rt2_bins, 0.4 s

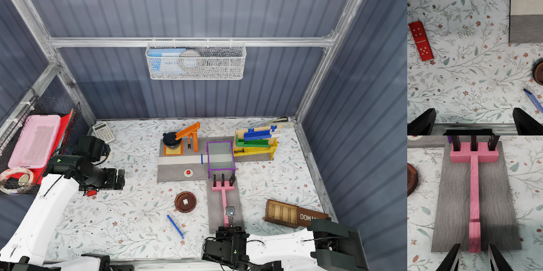R 143 -132 58, 70 1 -71, 0 -100 -1, 31. L 253 284 218, 29 1 -96, 0 -100 -1, 88. Camera -113 -45 925, 63 0 -78, -2 -100 -1

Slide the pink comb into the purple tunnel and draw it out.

0 136 125 121 126 126 127 164 128 128 128 128 128 128 0
